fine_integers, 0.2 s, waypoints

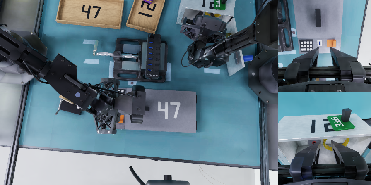R 208 -202 67, 96 -20 -20, -20 -98 1, 23. L -174 79 116, 0 -26 -96, -100 -3 0, 25. Camera -250 14 790, 20 1 -98, 8 -100 1
20837,-20187,6744,23195,-2194,18989,2320,-17396,7941,11552,21074,-20504,2800,2518

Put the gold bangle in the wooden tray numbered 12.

21032,-19871,6781,23314,-2351,18969,2174,-17397,7939,11550,21077,-20505,2798,2422
